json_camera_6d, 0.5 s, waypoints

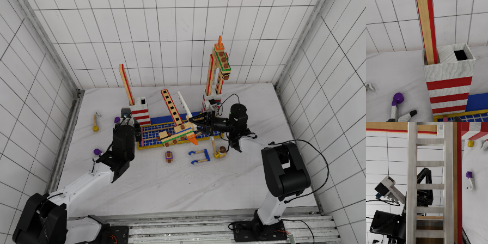R 36 0 869, -99 -9 12, 6 51 86, 31. L -219 -3 873, -14 -63 77, 99 -2 16, 44. Camera 933, 0 -55 -83
{"right": {"position": [0.036, 0.000, 0.869], "rotation": [0.137, -0.855, 0.500, 0.055, 0.511, 0.858], "gripper": 0.031}, "left": {"position": [-0.219, -0.003, 0.873], "rotation": [0.081, -0.779, -0.622, 0.987, -0.024, 0.159], "gripper": 0.044}}

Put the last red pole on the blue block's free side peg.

{"right": {"position": [0.037, 0.000, 0.866], "rotation": [0.134, -0.860, 0.493, 0.053, 0.503, 0.863], "gripper": 0.000}, "left": {"position": [-0.218, -0.036, 0.884], "rotation": [-0.022, -0.753, -0.657, 0.992, -0.098, 0.079], "gripper": 0.044}}
